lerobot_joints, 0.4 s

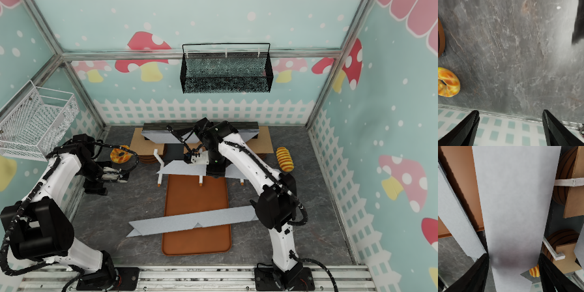R joints 36 115 117 -82 5 -51, 345 -68 184, 18 2 -98, 98 -6 18, 59. L joints 12 91 75 -64 2 103, 310 365 130, 16 0 -99, -99 -1 -16, 78. Camera -119 -75 894, 63 0 -78, 0 -100 0
{"right_j1.pos": 35.8, "right_j2.pos": 115.3, "right_j3.pos": 117.3, "right_j4.pos": -81.9, "right_j5.pos": 5.1, "right_j6.pos": -50.8, "right_grip.pos": 64, "left_j1.pos": 11.6, "left_j2.pos": 90.7, "left_j3.pos": 74.7, "left_j4.pos": -64.2, "left_j5.pos": 2.1, "left_j6.pos": 102.7, "left_grip.pos": 84}

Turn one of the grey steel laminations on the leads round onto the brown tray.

{"right_j1.pos": 30.8, "right_j2.pos": 119.1, "right_j3.pos": 125.3, "right_j4.pos": -84.2, "right_j5.pos": 7.0, "right_j6.pos": -34.9, "right_grip.pos": 59, "left_j1.pos": 11.6, "left_j2.pos": 90.7, "left_j3.pos": 74.7, "left_j4.pos": -64.2, "left_j5.pos": 2.1, "left_j6.pos": 102.7, "left_grip.pos": 84}
